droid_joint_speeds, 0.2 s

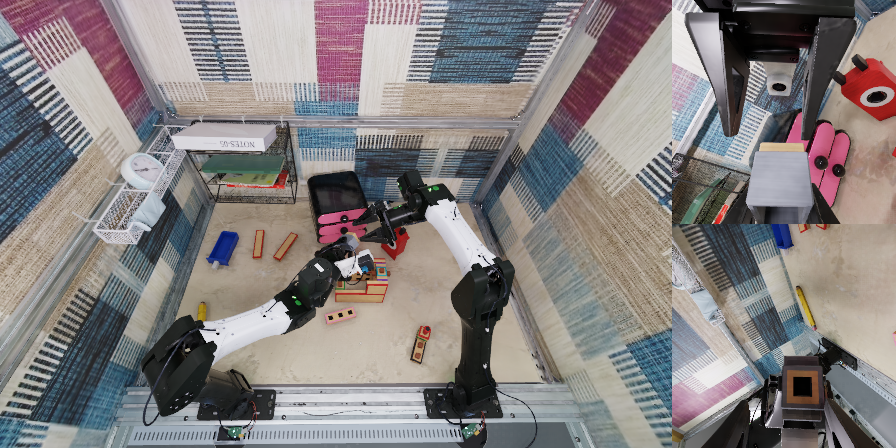R joints 17 120 123 -73 -67 45, 381 -30 275, -15 92 -37, -35 -40 -85, 53. L joints -49 82 48 28 -23 55, 347 12 253, 89 -43 -12, -33 -45 -83, 31. Camera -105 47 911, 63 -1 -78, -1 -100 1

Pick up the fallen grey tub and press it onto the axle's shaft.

[-0.22, 0.31, 0.72, -0.91, -0.06, -0.56, 0.41, -0.03, 0.01, -0.01, -0.02, -0.03, 0.02, 1.00]
